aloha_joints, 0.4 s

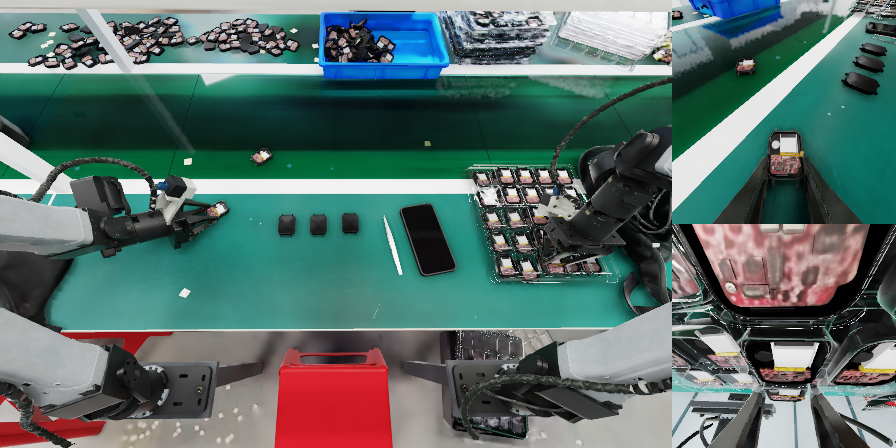R joints -28 110 70 -67 7 -26, 224 -452 35, -32 3 -95, -2 -100 -3, 45. L joints 18 108 36 9 54 57, 340 279 13, 51 -69 -52, -80 -60 1, 36. Camera 57 -2 562, 42 -1 -91, 0 -100 1
[0.321, 1.891, 0.629, 0.160, 0.951, 0.998, 0.39, -0.487, 1.925, 1.219, -1.169, 0.125, -0.453, 0.48]

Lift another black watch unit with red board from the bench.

[0.324, 1.871, 0.637, 0.131, 0.952, 1.003, 0.00, -0.484, 1.901, 1.238, -1.208, 0.123, -0.452, 0.55]
